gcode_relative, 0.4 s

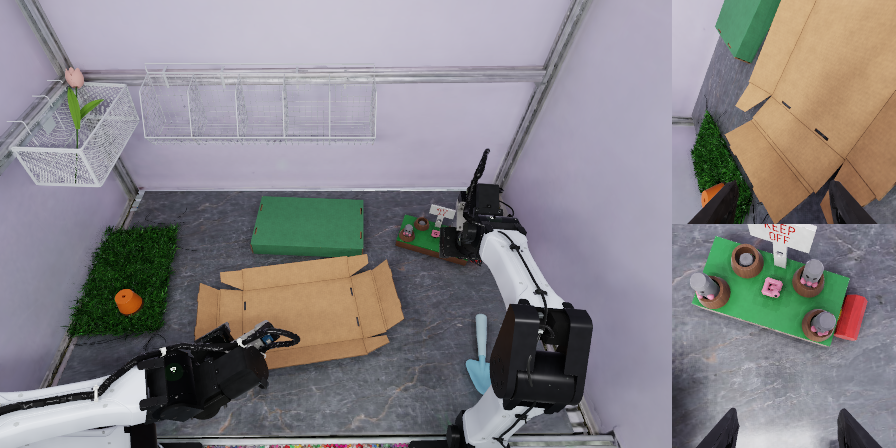R 412 -348 143, 51 -6 -86, -9 -100 1, 63. L 196 148 131, 79 1 -61, -52 -50 -69, 58. Camera -128 -54 864, 65 -1 -76, -1 -100 0

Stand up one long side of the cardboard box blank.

T1 G91 G1 X6.1 Y-3.8 Z4.4 A0.7 B5.7 C-0.4 S53.8
T2 G91 G1 X-30.9 Y-34.5 Z-24.4 A9.4 B5.7 C-6.8 S50.1
